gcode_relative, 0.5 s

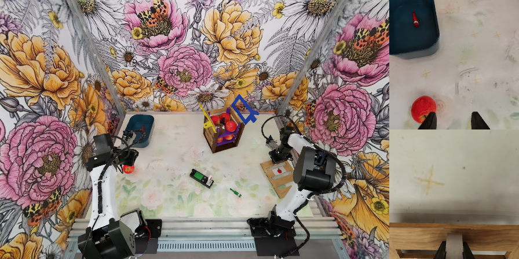R 324 -409 44, 4 -7 -100, 29 -95 7, 14. L 278 346 203, 64 -18 -75, -26 -97 1, 36. Camera -138 63 879, 64 -1 -77, 0 -100 1

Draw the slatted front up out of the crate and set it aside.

T1 G91 G1 X-2.0 Y0.3 Z-2.3 A0.1 B0.8 C0.3 S7.8
T2 G91 G1 X0.0 Y0.0 Z0.0 A0.0 B0.0 C0.0 S36.3
